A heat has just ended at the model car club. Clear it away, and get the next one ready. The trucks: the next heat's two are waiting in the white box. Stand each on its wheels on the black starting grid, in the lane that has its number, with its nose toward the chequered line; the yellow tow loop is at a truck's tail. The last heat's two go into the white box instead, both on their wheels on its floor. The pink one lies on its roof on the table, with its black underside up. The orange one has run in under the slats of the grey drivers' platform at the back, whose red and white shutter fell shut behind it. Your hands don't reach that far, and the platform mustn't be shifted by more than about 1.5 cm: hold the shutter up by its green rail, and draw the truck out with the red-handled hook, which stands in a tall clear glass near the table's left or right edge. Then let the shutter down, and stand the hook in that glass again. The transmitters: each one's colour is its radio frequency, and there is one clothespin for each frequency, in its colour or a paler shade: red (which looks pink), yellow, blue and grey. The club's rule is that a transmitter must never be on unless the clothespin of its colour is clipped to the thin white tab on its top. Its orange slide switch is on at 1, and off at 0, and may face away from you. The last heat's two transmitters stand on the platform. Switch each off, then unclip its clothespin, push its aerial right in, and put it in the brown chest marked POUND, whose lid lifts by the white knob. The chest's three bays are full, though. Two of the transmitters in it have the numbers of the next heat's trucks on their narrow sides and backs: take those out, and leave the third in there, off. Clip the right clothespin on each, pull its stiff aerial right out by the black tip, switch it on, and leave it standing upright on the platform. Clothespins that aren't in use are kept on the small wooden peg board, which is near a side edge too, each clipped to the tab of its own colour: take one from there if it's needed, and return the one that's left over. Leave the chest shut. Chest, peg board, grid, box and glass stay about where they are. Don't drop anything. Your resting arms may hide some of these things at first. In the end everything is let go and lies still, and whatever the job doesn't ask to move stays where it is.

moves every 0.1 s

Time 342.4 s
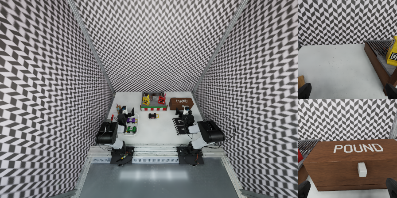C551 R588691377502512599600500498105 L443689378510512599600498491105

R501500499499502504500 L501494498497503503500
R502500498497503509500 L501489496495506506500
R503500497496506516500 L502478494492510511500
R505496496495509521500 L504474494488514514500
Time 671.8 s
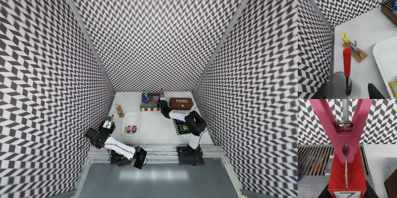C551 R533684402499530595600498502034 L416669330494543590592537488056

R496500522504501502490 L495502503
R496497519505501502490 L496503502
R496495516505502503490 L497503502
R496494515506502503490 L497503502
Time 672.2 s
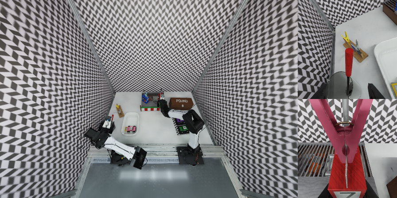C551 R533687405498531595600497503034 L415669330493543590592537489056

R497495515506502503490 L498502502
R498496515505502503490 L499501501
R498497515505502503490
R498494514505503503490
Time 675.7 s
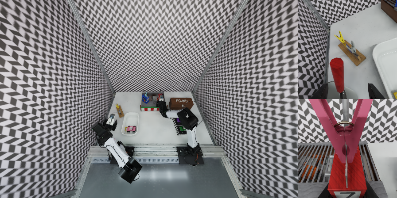C551 R532695410500527596600500501035 L417677339496546589592535486056

R501503498499500500531 L489496513503496504500
R500502499499500500528 L490496512503496503500
R501506498 L492496512503496503500
R501502484497500498500 L492495512504497503500
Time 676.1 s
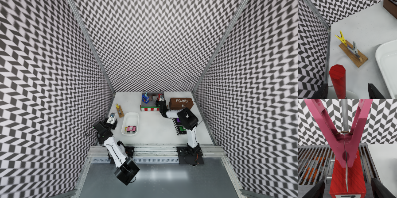C551 R532694410499525597600501500064 L416678341495546588592536487056

R502496470497500498500 L492495512504497503500
R501492471 L492494509504497503500
R497476467 L493492507504497503500
R497469466 L494490505504497503500
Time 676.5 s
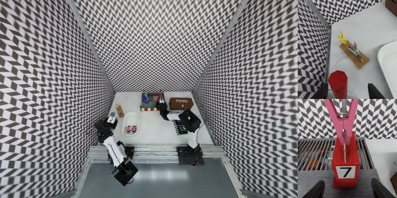C551 R533693401500527596600500500064 L415679343494546589592536488056

R500473460 L495491504503498502500
R501475458499499499500 L496492504503498502500
R503476458498498498500 L496492504503498502500
R505478457497497497500 L496492503503499502500
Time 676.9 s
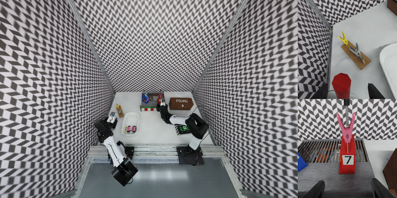C551 R533685388498526596600500502064 L415678344492545589592537489056

R504484468497498497500 L497494502
R507485469494492494500 L498495501
R511486468491487491500 L499497501
R511488470489482489500 L499498500
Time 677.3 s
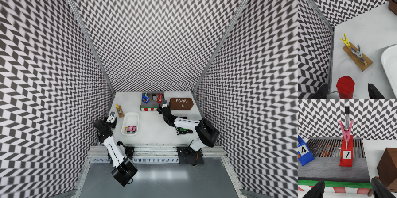C551 R535677379492529595600499509064 L414678344492544590592538490056

R507488476489478488500
R501500484487476486500 L500498500500500500460
R497510487485473483500 L501498500500500500460
R491511489485471483500 L501499500500500500464
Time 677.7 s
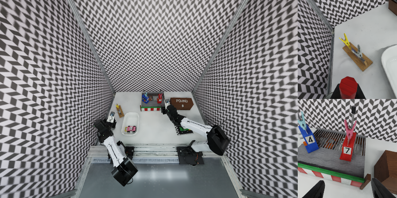C551 R539675376479539590596491526064 L414677344492543590592538490015

R488503492487469485500 L500499500500500500484
R486497493488469487500 L500499500500500500487
R485496493489468488500 L500499500500500500487
R484499492488468487500 L503490501500500500487
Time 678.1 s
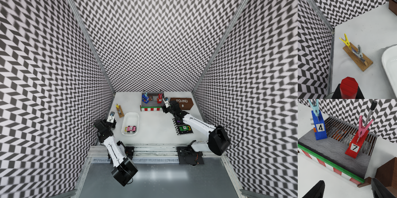C551 R538673378464551579586484549064 L414677344491543590592538490014

R484505492487468487500 L505480502
R485510491485468486500 L507470503
R487511489485468486500 L508467503
R488510488485469487500 L506466501
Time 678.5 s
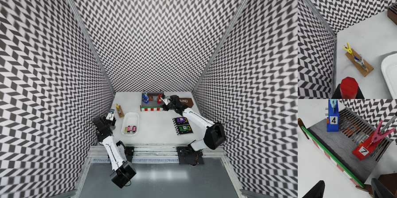C551 R535674380454563562569481570064 L416666346492541591591540490014

R490508486485469488500 L504466499497498498490
R492508484488475491500 L502478498497498497490
R493509483488476492500 L502478497496499497490
R493509483487476491500 L503477497496499497490
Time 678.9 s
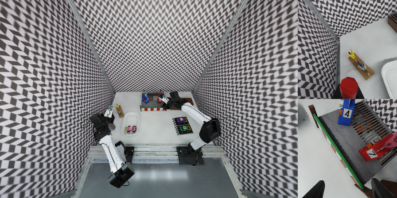C551 R533675380449573547551482584064 L417655346491541591591540491014

R492506487488479493500 L502479498496499498490
R493508490488478493500 L502473498
R493512489486477492500 L503472497497500498490
R493510489488480494500 L502478498497500498490
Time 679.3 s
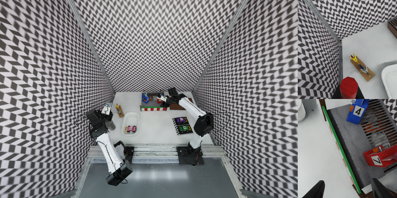C551 R531676384449579533535484592064 L417643346491541591591540491014

R490517493487478493492 L502489498497500498490
R488522495485476492492 L503504497497500498490
R485527503485476492486 L503508498496500498490
R487532499485479493491 L502506499
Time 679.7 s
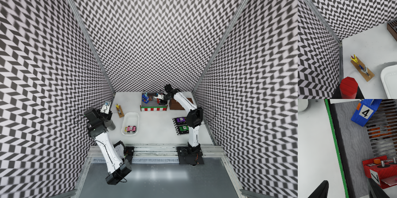C551 R527682391451585519517487598051 L417642346491542590592539491014

R491531490485482494495 L501505499
R493522487487485496500 L500503499
R495510485489489499500 L500503500
R496509482490491500500
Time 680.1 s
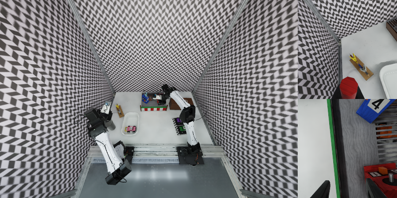C551 R525689394455589510506492600048 L418642345491543590592538490014

R497511480491493501500
R496512483492494501500
R496515484492495501500
R495515485492496502500
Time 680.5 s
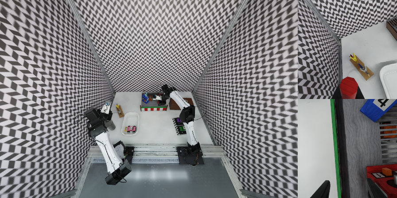C551 R526691393456589508504493600048 L417642345491544590592538490014

R495517485492496502500
R495516486492496502500
R495512487493496502500
R495509486493496502500
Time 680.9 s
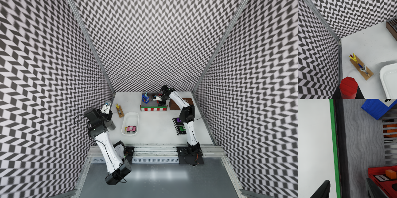C551 R525693393456589508504493600048 L418642345491544590592538490014

R495510485492496502500
R496510484492496502500
R496509484492496502500
R496509484492496502500
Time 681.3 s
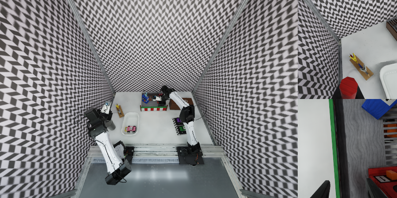C551 R525694393456589507504494600048 L418642345491544590592538490014

R496506484492496502500
R496506485492496501500
R498506488494497500500
R498503493496498500500
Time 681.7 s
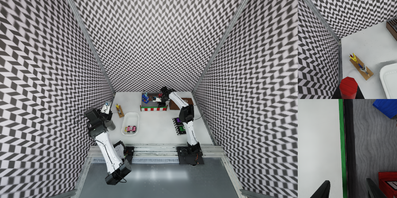C551 R525697390455589500501501600048 L418642345491544590592538490014

R498496497
R498494500
R498495502
R499496503
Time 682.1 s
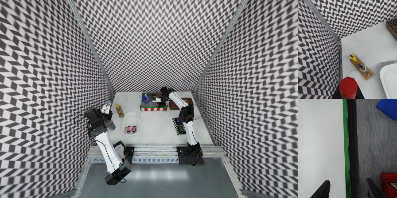C551 R524696389454589499500501600048 L418642346491544590592538490014

R500498502
hold
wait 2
L501494500
L502488499501501501490
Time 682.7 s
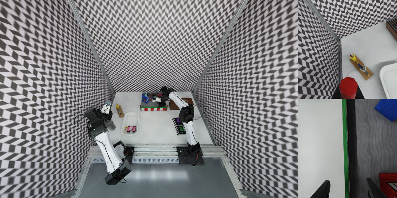C551 R524696389454589499500501600048 L418643346492544589592538490014

R501506501 L510483498502504503490
R500510500 L517476497503507506490
R500515500 L530477495505513510490
R501517499 L538480492506517513490
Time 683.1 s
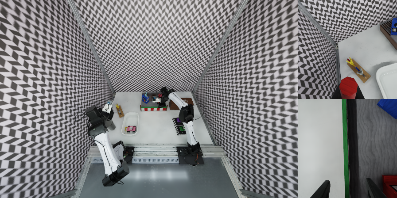C551 R524699389455589498500502600048 L424639346499542591589541482014

R500515500 L543484490506519515490
R500514501 L543486490507519516490
R499513501 L542488490507519516490
R499511501503500501500 L539491493506518516490
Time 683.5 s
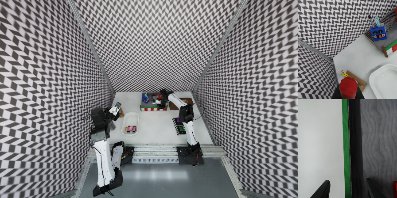C551 R524705389455589498500502600048 L440634343516536592576555465014

R499505502503500501500 L538493494506517517490
R500502499 L537492494507516517490
R501501496 L535491494508515517490
R502501494 L532490495509514517490
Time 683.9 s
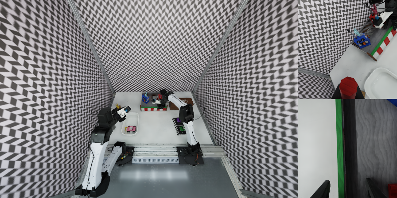C551 R524706390454589501500499600048 L457635340534537586556566450014

R502501494 L532493496511514516490
R502501494 L532496498511514516490
R502501494 L519496502510508511490
R502501494 L518504504509507511490
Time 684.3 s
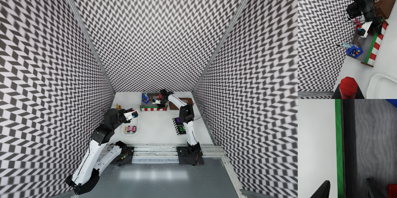C551 R524706390453588501500499600048 L468635338546537581536576445014

R502500495 L521509505509509511490
R501500496 L522508503508509509490
R501500497499500499460 L523512502508510508490
R501500497499500499460 L522515503509509508490
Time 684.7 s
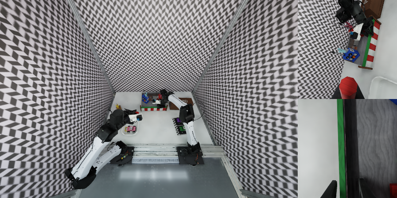C551 R524706389454589500500500600018 L476642337552539576521580444014

R501500497499500499472 L525520502509511508490
R501500502501500500493 L525522501510511508490
R500500503501501500494 L525520502510511507490
R500500503501501500494 L527521502510511506490
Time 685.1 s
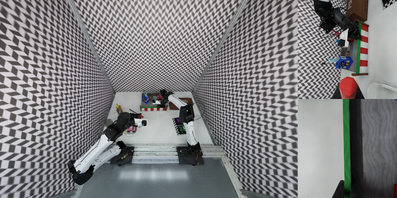C551 R524706389454589499499500600007 L485654336558543569505583445014

R500500503 L519510504509508503490
R500500503 L520511504510508503490
R500500503 L522512504510509503490
R501500502 L528519501510512505490
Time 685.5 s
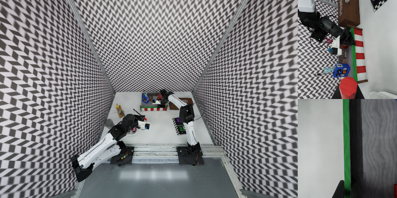C551 R524706389454589499499500600007 L491663336562544565494585448014

L521513502508509504490
R501497501 L522512503508509503490
R501495501 L524512503509510502490
R501492501 L529519500509512504490
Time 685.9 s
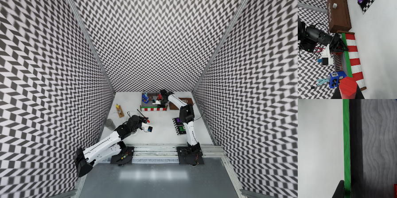C551 R524706389454589499499500600007 L498673335564548560482586452014

R501491502 L523511500508510502490
R500488502 L524512500508511502490
R500485502 L525513501508512502490
R500483502 L531518499508514503490
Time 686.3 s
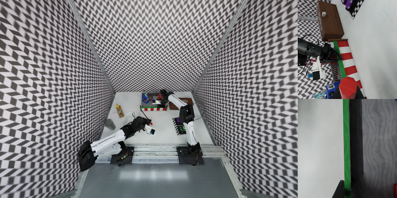C551 R524705389454589499499500600007 L505683335566552554470585456014

R500483502 L525513499507512502490
R500483502 L525512499508512501490
R500482502 L527512499508512501490
R500481502 L532520498508514502490
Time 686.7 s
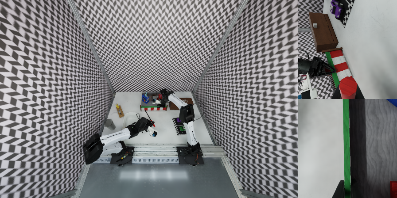C551 R524703389454589499499500600007 L512692334568555548459583463014

R500483502 L525515498506511501490
R500483502 L520514502506510500490
R500482502 L517511504506508498490
R500482502 L516513505506508498490
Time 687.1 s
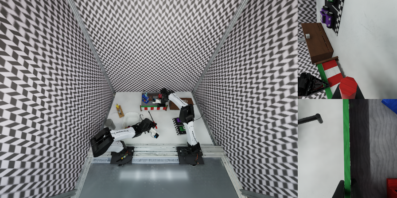C551 R524701389454589499499500600007 L517700334570557543452582468014

R500481502 L510513505505505498490
R500481502 L507508507504504497490
R500484502 L506500506504503496490
R500485502 L505500506503502496490
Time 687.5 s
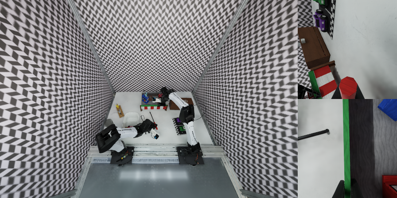C551 R524697389454589499499500600007 L519705334571557542451582472014

R500487502 L503501506503501496490
R500487502 L501505506502501497490
R500490502 L501503505
R500491502 L502501505502501498490
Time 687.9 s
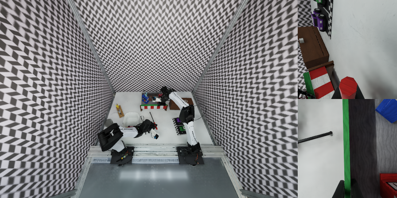C551 R524695389454589500499500600007 L518708335571556542451583472014

R500491502 L502500505502501497490
R500490502 L501503505502501498490
R500490502 L500505505
R500492502 L501502504
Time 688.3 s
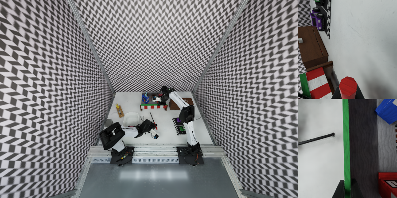C551 R524693389454589500499500600007 L518710336571556542451583472014

R500494502 L502498504
R500496502 L502497503
R500496502 L501497503
R500496502 L501498503
